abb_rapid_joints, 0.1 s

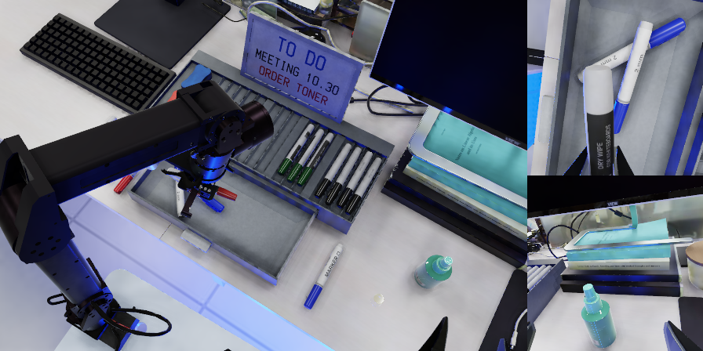R joints 12 1 1 -2 1 10, 241 -256 164, 98 19 -8, 18 -97 -17, 88. L joints -23 94 80 -81 -15 -123, 270 235 127, -4 25 -97, 99 15 -1, 14. Camera 25 -26 867, 38 21 -90, 48 -88 0
T_ROB_R: MoveAbsJ [11.8,0.6,1.1,-1.9,1.5,9.8], vmax, fine, tool0;
T_ROB_R: g_MoveTo 87.6;
T_ROB_L: MoveAbsJ [-23.3,93.8,79.8,-80.6,-14.6,-122.9], vmax, fine, tool0;
T_ROB_L: g_MoveTo 14.3;

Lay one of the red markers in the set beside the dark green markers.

T_ROB_L: MoveAbsJ [-23.7,95.8,81.9,-78.1,-15.9,-113.1], vmax, fine, tool0;
T_ROB_L: g_MoveTo 0.0;
